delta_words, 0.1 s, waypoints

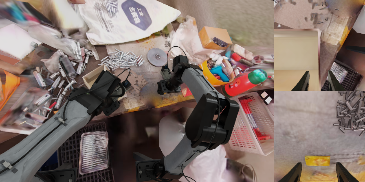R 291 682 247, 0 100 -2, 98 0 19, 62. L 9 596 154, 30 92 25, 64 0 -77, 35. Camera 700, 19 93 32, 98 -20 0

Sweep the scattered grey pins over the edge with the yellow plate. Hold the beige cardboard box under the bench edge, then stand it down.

R left 2 down 8 tipaway 0 close 1 L right 8 down 23 away 6 ccw 1 close 1
